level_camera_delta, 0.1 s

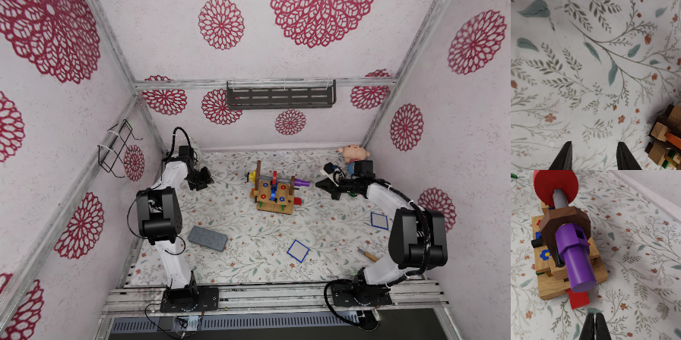R 257 725 522, -76 50 41, 47 -1 88, 0. L -222 782 575, 34 89 31, 85 -43 31, 34. Camera 891, -1 77 64, 100 1 0

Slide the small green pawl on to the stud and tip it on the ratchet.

R500500500500500500500 L463517489497523523499
